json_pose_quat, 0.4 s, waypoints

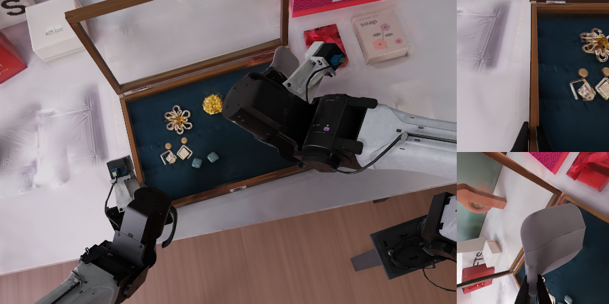R 311 -102 185, 79 -2 -62, -56 -43 -70, 9. L 258 167 25, 74 -4 -67, -5 -100 0, 10. Camera 3 -1 855, 31 -1 -95, -32 -94 -9
{"right": {"position": [0.311, -0.102, 0.185], "rotation": [0.224, -0.758, 0.483, -0.376], "gripper": 0.009}, "left": {"position": [0.258, 0.167, 0.025], "rotation": [0.011, 0.912, -0.023, 0.408], "gripper": 0.010}}

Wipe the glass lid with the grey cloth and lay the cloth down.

{"right": {"position": [0.387, -0.007, 0.228], "rotation": [0.420, -0.555, 0.536, -0.478], "gripper": 0.000}, "left": {"gripper": 0.000}}
